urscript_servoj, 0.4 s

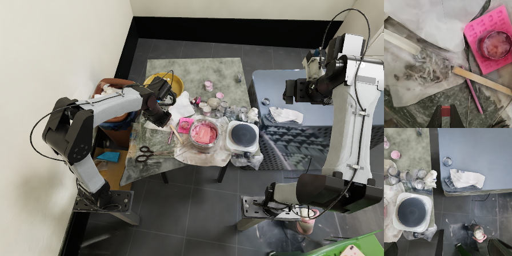R joints -12 76 98 -84 -6 -10, 273 -348 306, 48 0 -88, 1 -100 0, 92. L joints -32 100 69 -45 0 0, 313 115 68, 22 -14 -97, -53 -85 0, 11. Camera -166 -30 821, 52 2 -86, 4 -100 0
servoj([-0.2048, 1.3332, 1.7185, -1.4692, -0.0966, -0.1832]) # right
rq_move(0) # right
servoj([-0.5546, 1.7431, 1.2128, -0.7819, 0.0042, 0.0073]) # left
rq_move(226) # left

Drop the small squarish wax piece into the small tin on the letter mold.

servoj([-0.7088, 2.0120, 1.5866, -0.8503, -0.0143, -0.0029]) # left
rq_move(244) # left
